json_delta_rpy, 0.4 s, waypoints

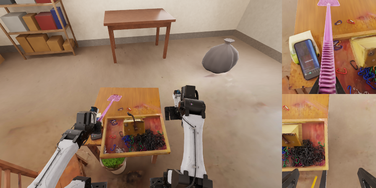R 273 -278 302, 48 0 -88, -2 -100 -1, 95. L 313 177 184, 68 -11 -73, -17 -99 -1, 21. Camera -114 -64 876, 70 -4 -72, -7 -100 0

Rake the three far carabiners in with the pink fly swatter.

{"left": {"position": {"x": 77.8, "y": -7.6, "z": 9.3}, "rotation": {"roll": -0.5, "pitch": -4.3, "yaw": -0.6}, "grip": 0.00}}
